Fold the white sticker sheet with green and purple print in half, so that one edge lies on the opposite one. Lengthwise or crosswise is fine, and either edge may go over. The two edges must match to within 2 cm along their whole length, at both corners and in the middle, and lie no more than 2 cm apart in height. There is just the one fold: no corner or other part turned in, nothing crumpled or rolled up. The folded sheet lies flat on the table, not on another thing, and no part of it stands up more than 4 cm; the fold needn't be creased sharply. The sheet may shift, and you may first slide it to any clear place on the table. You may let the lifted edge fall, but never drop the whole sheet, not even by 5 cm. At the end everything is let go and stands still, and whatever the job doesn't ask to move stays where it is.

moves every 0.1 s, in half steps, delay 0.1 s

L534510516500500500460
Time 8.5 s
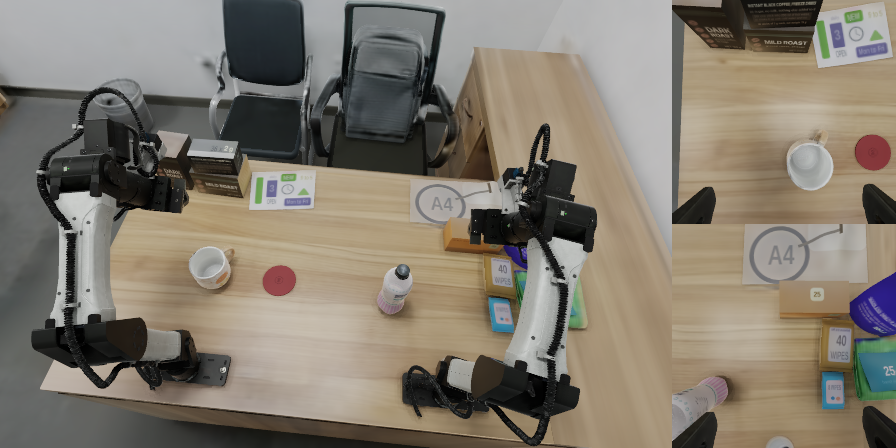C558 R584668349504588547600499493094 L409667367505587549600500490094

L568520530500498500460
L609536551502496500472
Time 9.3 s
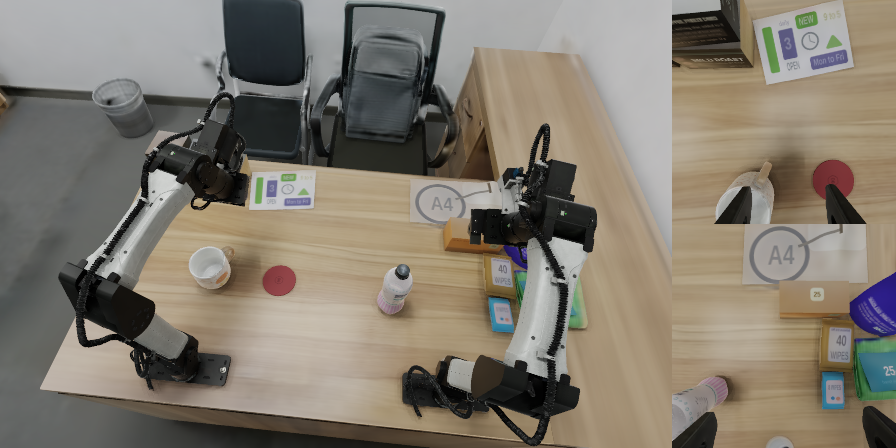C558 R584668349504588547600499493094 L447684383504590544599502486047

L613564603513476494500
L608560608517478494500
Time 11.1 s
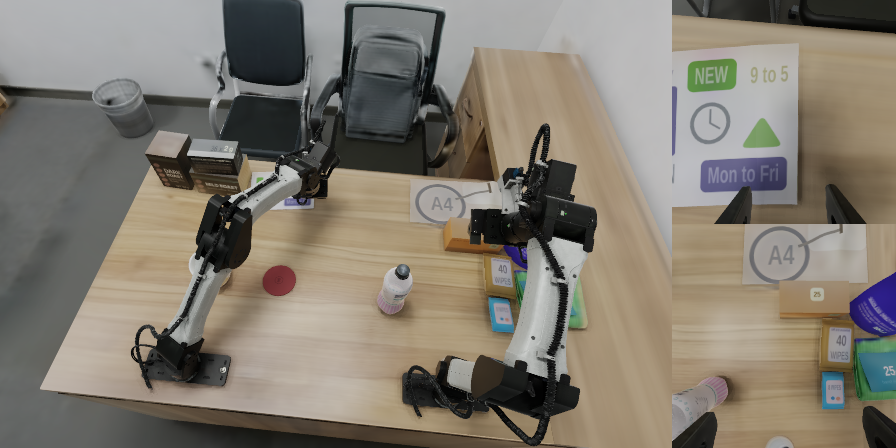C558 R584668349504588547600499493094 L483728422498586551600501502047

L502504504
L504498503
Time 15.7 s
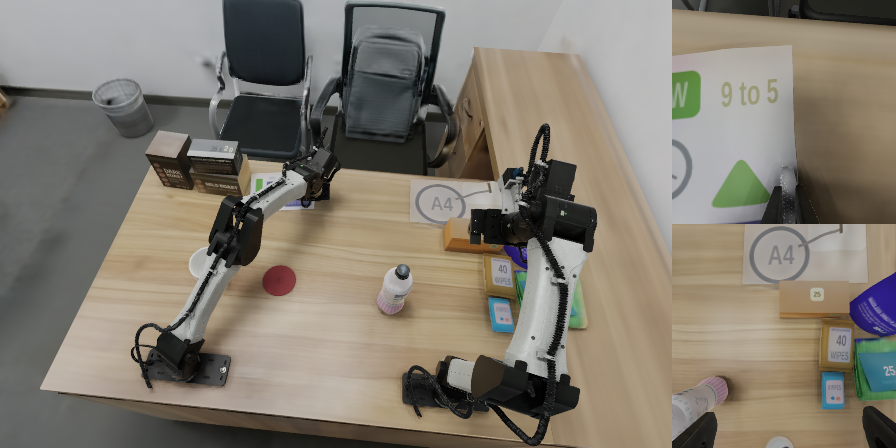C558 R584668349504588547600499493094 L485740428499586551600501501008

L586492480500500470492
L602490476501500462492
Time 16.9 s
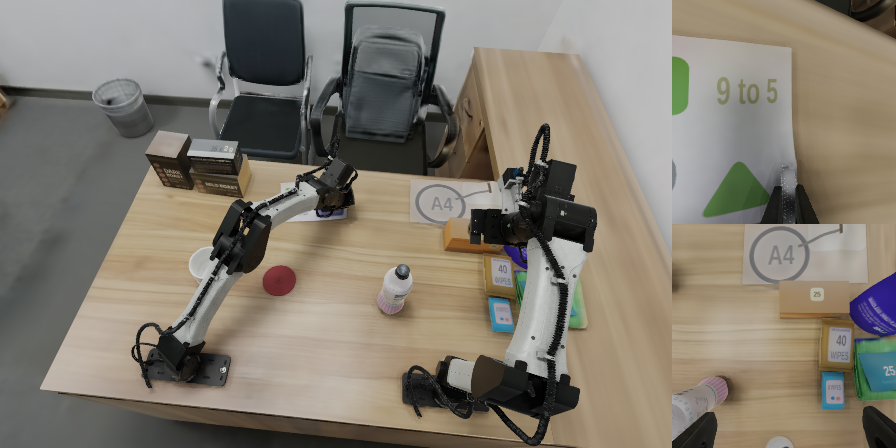C558 R584668349504588547600499493094 L510736419532581549592462503008

L473362509508498481492
L456378505507498487492
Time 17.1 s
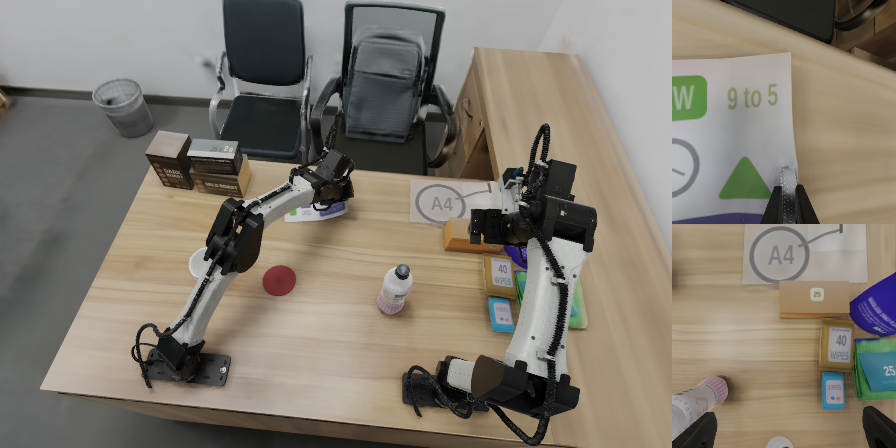C558 R584668349504588547600499493094 L509727420536578551590457502008

L447392496503500492492
L459414491501500494492
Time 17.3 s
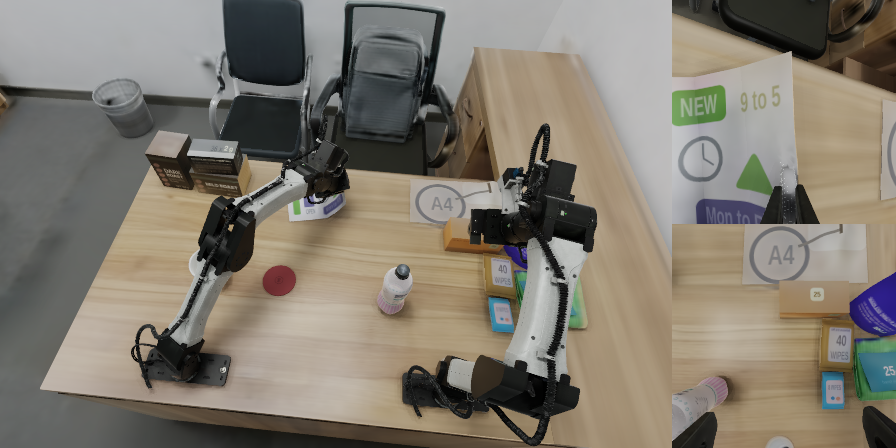C558 R584668349504588547600499493094 L506721422537577552589455503008

L473422495503502494492
L489436495505504493492
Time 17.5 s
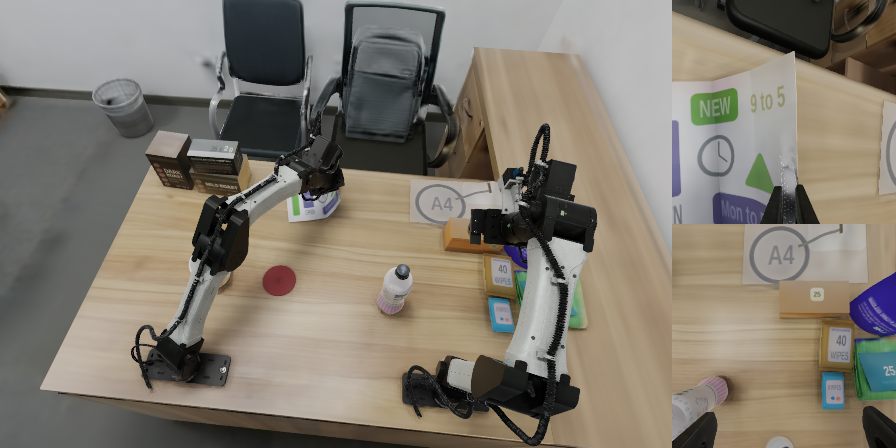C558 R584668349504588547600499493094 L502717422536578551589455505008

L497446492505504495492
L498446496507504495492
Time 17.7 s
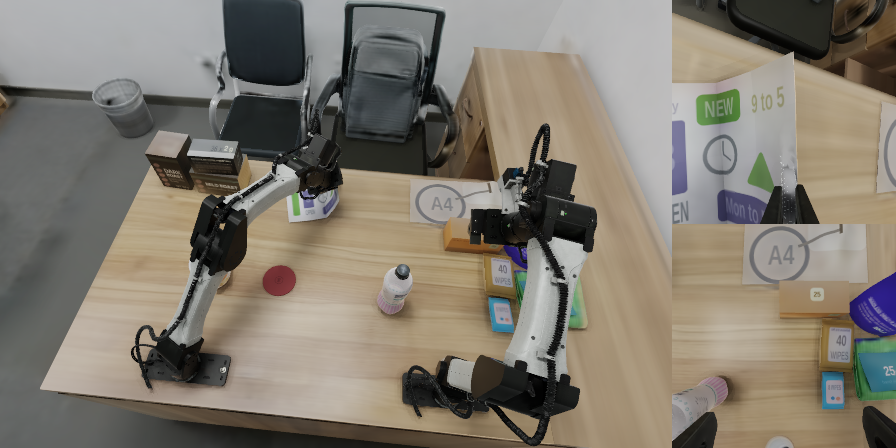C558 R584668349504588547600499493094 L502717421536578550589455505008

L498446496507504495492
L498448498507504495492
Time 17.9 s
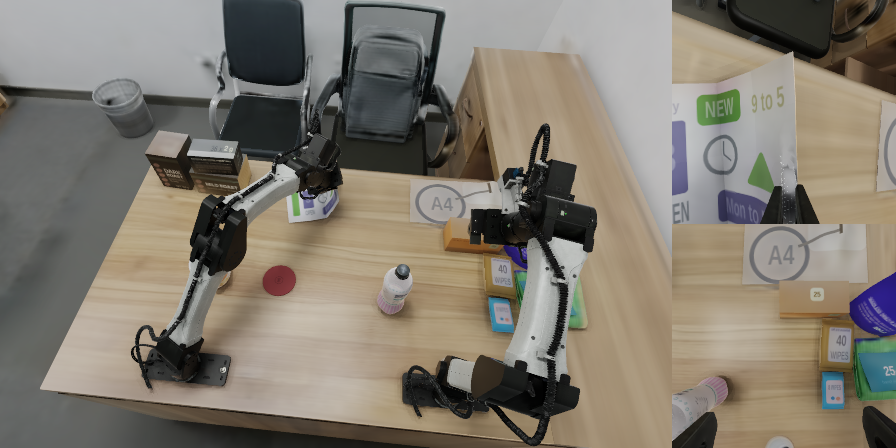C558 R584668349504588547600499493094 L502717421537578550589455505008

L498460500507502495492
L498480502
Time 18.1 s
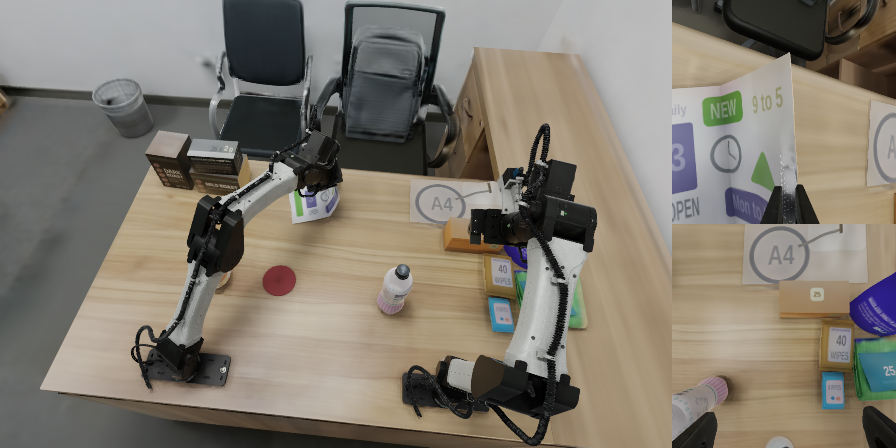C558 R584668349504588547600499493094 L502711420539576552588453502008

hold
L498510504
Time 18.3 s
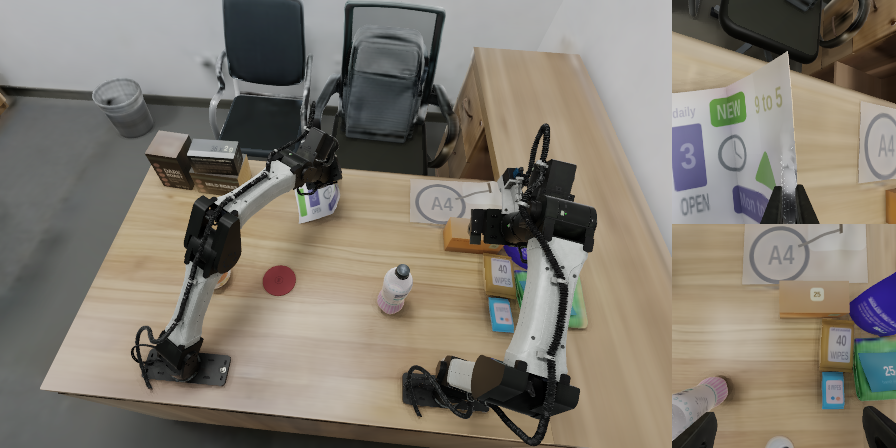C558 R584668349504588547600499493094 L502709420539575553588453502008

L500510504
L502510504
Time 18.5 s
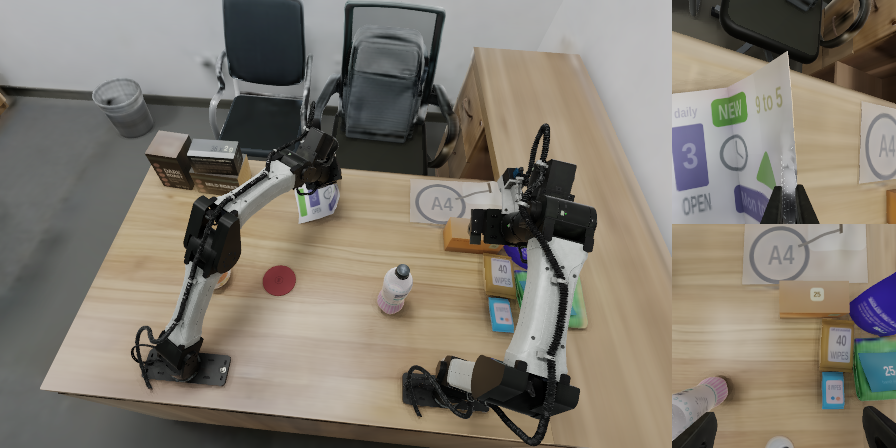C558 R584668349504588547600499493094 L501710420539576552588453502008

L502506504
L502506504
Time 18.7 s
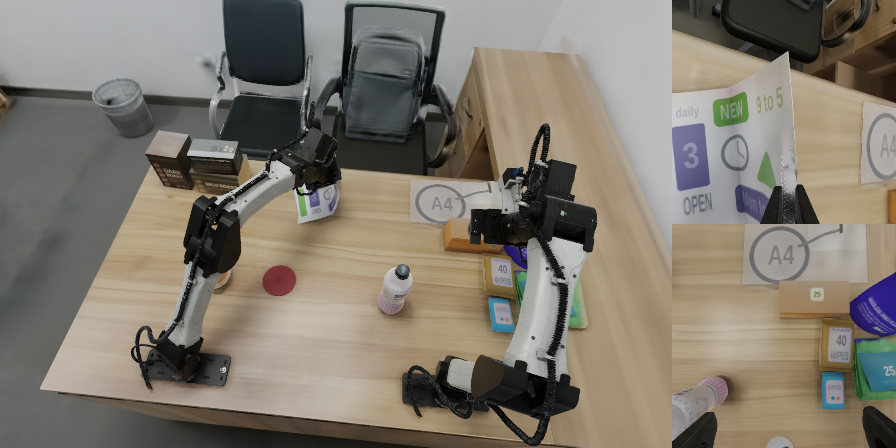C558 R584668349504588547600499493094 L501710420539576552588453502008

L502506504
L503504506
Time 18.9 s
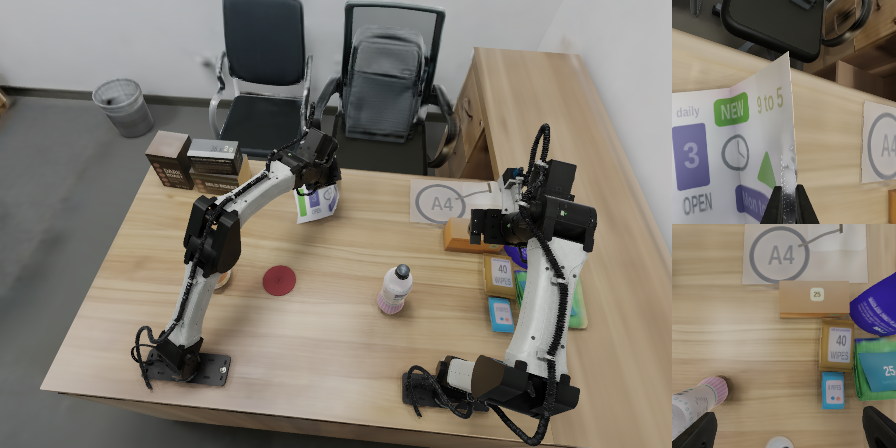C558 R584668349504588547600499493094 L501710420539576552588453502008

L503502506
L502502504
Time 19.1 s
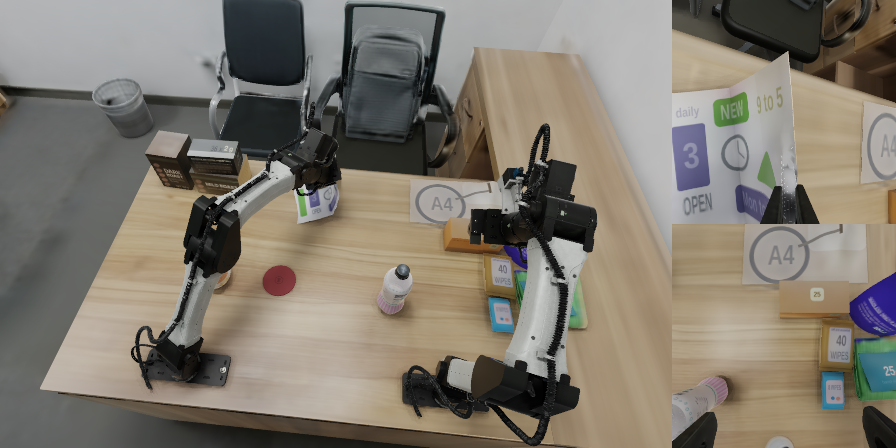C558 R584668349504588547600499493094 L501710420539576552588453502008

L502504504
L502504502
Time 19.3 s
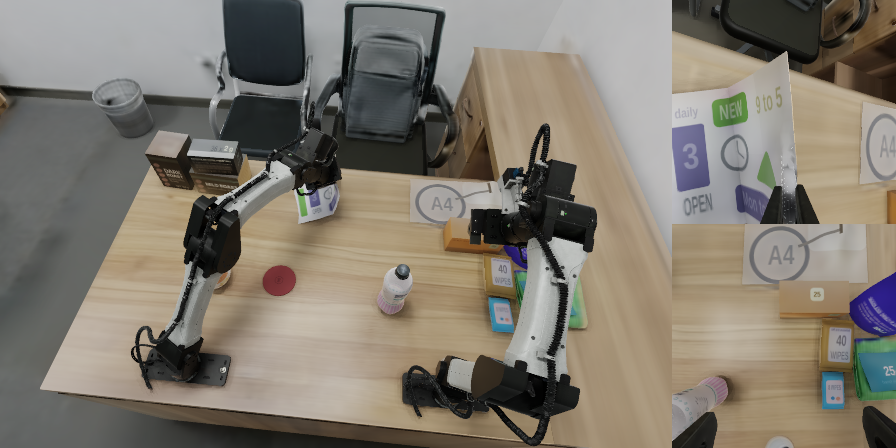C558 R584668349504588547600499493094 L501710420539575553588453502008

L500506502
L500506502
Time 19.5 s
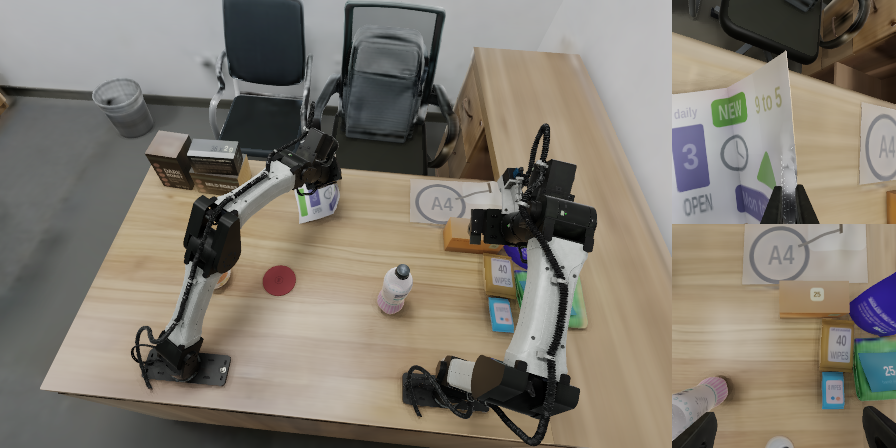C558 R584668349504588547600499493094 L501710421540575553588453502008

L500506500
L500506500
L500506500
L478500501498500498492
L458496499
L437494497499500494492
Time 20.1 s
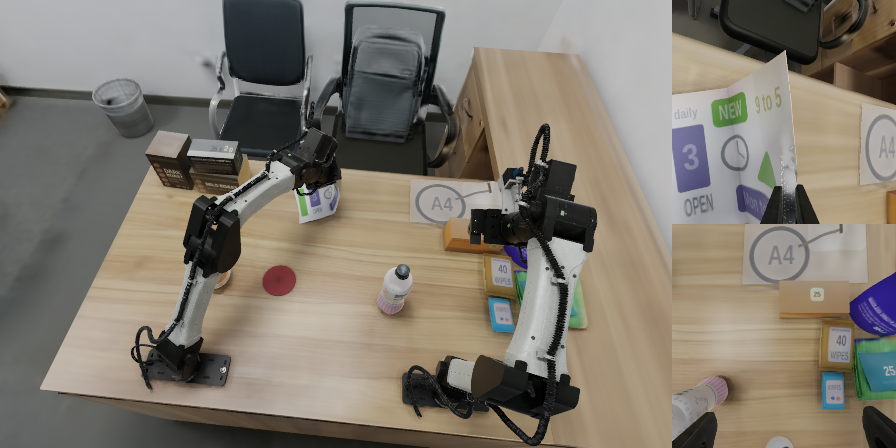C558 R584668349504588547600499493094 L500711421539576552588453502008

L429470496503500490492
L435444498510502485492
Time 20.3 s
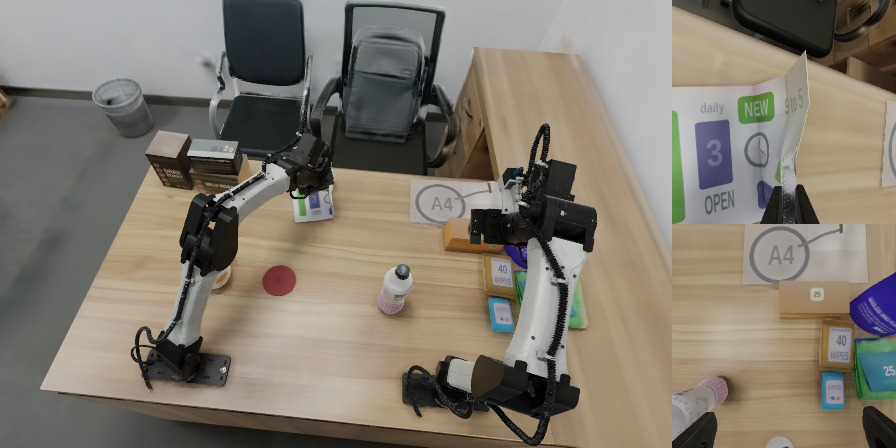C558 R584668349504588547600499493094 L492719420537580548589455507008

L446432502516504480492
L454446500516506482492
